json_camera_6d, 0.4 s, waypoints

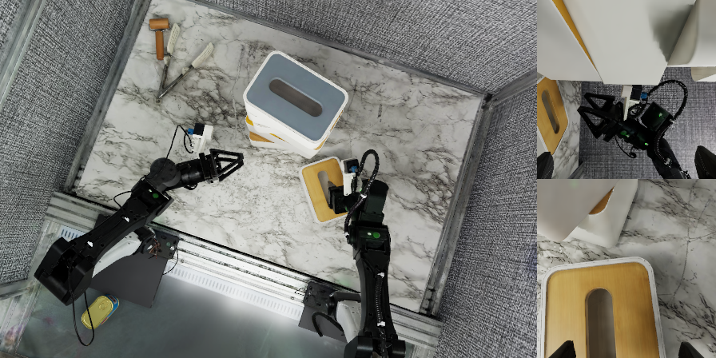R 202 10 1074, -18 -52 83, 98 -20 9, 65. L -76 -46 974, 96 -25 10, 7 -11 -99, 93. Camera 1199, 0 -10 -99
{"right": {"position": [0.202, 0.010, 1.074], "rotation": [-0.121, -0.829, -0.545, 0.976, -0.201, 0.090], "gripper": 0.065}, "left": {"position": [-0.076, -0.046, 0.974], "rotation": [-0.260, -0.961, 0.093, 0.069, -0.115, -0.991], "gripper": 0.093}}

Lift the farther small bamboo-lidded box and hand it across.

{"right": {"position": [0.205, 0.010, 1.097], "rotation": [-0.229, -0.836, -0.498, 0.953, -0.297, 0.059], "gripper": 0.064}, "left": {"position": [-0.069, -0.035, 0.966], "rotation": [-0.218, -0.971, 0.096, 0.020, -0.103, -0.995], "gripper": 0.094}}
